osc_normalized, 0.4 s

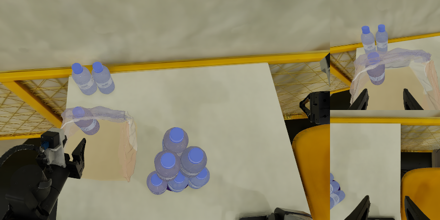R 273 -353 307, 46 0 -89, 0 -100 0, 51. L 262 247 189, 89 -21 -40, -23 -97 1, 51. Camera 68 14 821, 39 -3 -92, -7 -100 0

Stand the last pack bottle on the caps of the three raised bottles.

[0.000, 0.000, 0.000, 0.000, 0.000, 0.000, -0.11, 0.112, 0.059, -0.062, -0.006, -0.013, 0.064, -0.11]
